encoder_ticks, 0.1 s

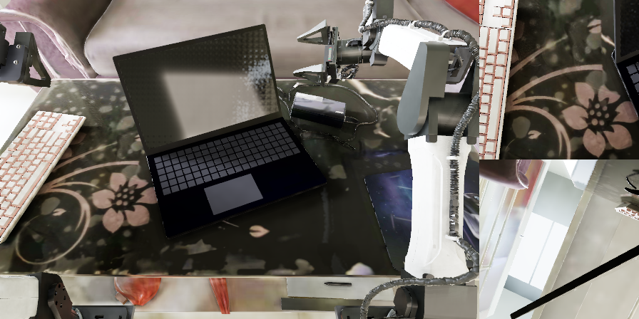R joints -4 144 126 -34 -70 106, 575 -159 150, 27 93 -26, -91 15 -39, 94. L joints 12 76 98 -84 6 12, 271 318 306, 47 -1 -88, -2 -100 0, 94. Camera -81 -12 562, 62 1 -78, 0 -100 -1
2007,3688,3485,1660,1247,3249,94,2182,2915,3162,1089,2121,2181,94

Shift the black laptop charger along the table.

2017,3766,3606,1614,1194,3286,94,2182,2915,3162,1089,2121,2181,94
